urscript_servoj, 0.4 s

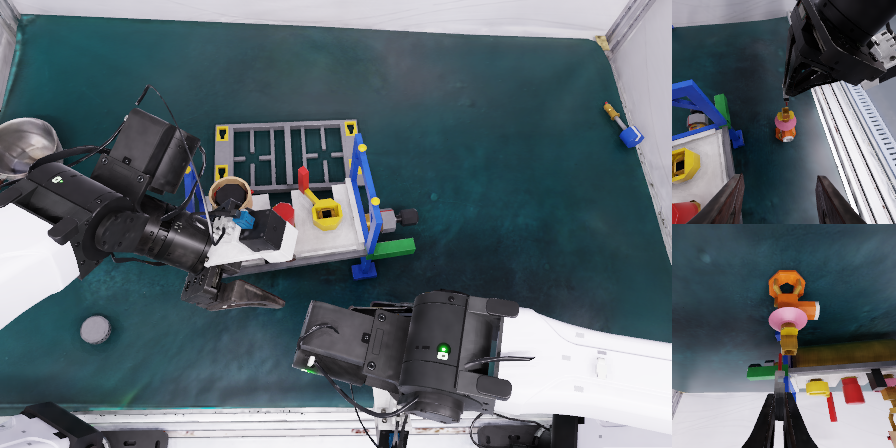R joints 75 83 66 -67 27 -106, 142 -69 149, 46 -1 -89, 6 100 1, 8. L joints -29 75 56 -47 52 61, 179 57 196, -15 -82 -56, -98 19 -1, 49. Camera -14 21 724, 44 -5 -90, -2 -100 5
servoj([1.3134, 1.4456, 1.1588, -1.1657, 0.4651, -1.8442]) # right
rq_move(233) # right
servoj([-0.4978, 1.3122, 0.9854, -0.8189, 0.9101, 1.0574]) # left
rq_move(121) # left

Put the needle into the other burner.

servoj([1.3254, 1.4670, 1.1980, -1.1759, 0.5057, -1.8699]) # right
rq_move(255) # right
rq_move(118) # left
